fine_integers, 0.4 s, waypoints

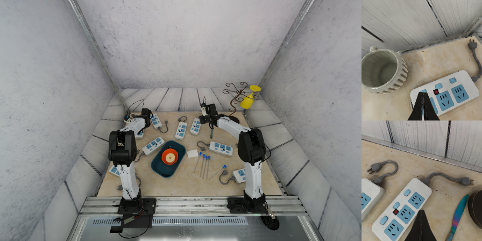R 564 -118 118, 69 18 -71, 29 -96 4, 0. L 470 421 108, 26 71 -65, 95 -31 4, 0. Camera -55 60 801, 66 0 -75, -1 -100 0
56388,-11764,11848,-27997,-4305,-11720,0,46956,42141,10822,-20114,-14818,-9630,0

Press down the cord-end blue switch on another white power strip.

57140,-9047,9195,-28249,-5014,-10096,0,45746,41746,16034,-20197,-14962,-9959,5732
